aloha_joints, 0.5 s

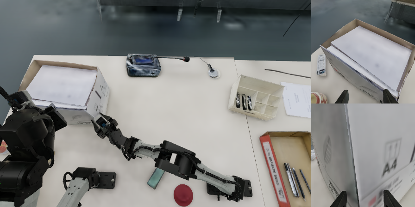R joints 72 153 101 52 21 1, 274 321 96, 64 77 0, 77 -64 -2, 47. L joints 0 45 70 -58 -28 -17, 218 390 354, 74 47 -48, 54 -84 0, 43. Camera 58 26 835, 38 2 -92, 5 -100 0
[-0.003, 0.785, 1.220, -1.009, -0.494, -0.293, 0.46, 1.250, 2.664, 1.763, 0.904, 0.369, 0.020, 0.50]

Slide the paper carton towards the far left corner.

[-0.003, 0.785, 1.220, -1.009, -0.494, -0.293, 0.46, 1.231, 2.710, 1.890, 0.796, 0.261, 0.012, 0.49]
